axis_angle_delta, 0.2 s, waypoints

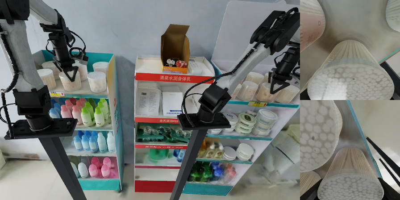R 136 -723 73, 0 1 -100, -81 58 1, 80. L 294 303 63, -2 0 -100, -78 -62 2, 93. Camera -418 -1 408, 81 -14 -57, -13 -99 6

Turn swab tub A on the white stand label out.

right position: -0.1 0.8 1.8; rotation: 0.93 0.37 0.01 1.0; gripper: 7.5
left position: 0.1 0.0 1.8; rotation: -0.11 -0.99 0.00 3.6; gripper: 9.4
